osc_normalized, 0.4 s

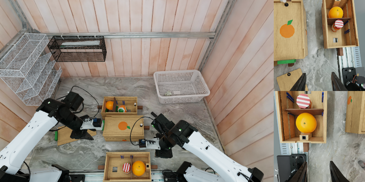R 98 -161 156, -3 30 -95, 100 0 -4, 41. L 166 144 212, -11 -49 -86, -99 9 8, 41. Camera -119 -62 882, 63 -1 -77, -2 -100 0

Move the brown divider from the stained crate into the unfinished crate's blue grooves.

[-0.238, -0.009, -0.330, -0.032, -0.024, 0.080, 0.11, -0.417, -0.136, -0.354, 0.054, -0.096, 0.009, 0.10]
